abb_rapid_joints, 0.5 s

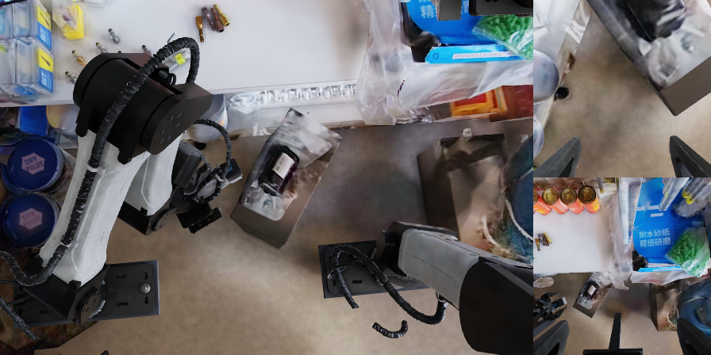R joints -13 76 97 -84 -6 -10, 272 -274 617, 46 0 -89, -2 -100 -1, 94. L joints -38 143 20 56 12 27, 169 56 134, 18 -39 -90, -92 -39 -1, 80. Camera 7 -12 1021, 20 -6 -98, -9 -100 4
T_ROB_R: MoveAbsJ [-13.2,76.5,97.2,-83.9,-6.1,-10.4], vmax, fine, tool0;
T_ROB_R: g_MoveTo 94.0;
T_ROB_L: MoveAbsJ [-37.6,142.8,19.8,55.7,11.7,27.1], vmax, fine, tool0;
T_ROB_L: g_MoveTo 79.5;

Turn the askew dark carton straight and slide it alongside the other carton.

T_ROB_L: MoveAbsJ [-20.9,159.1,37.2,54.0,35.6,57.7], vmax, fine, tool0;
T_ROB_L: g_MoveTo 79.1;
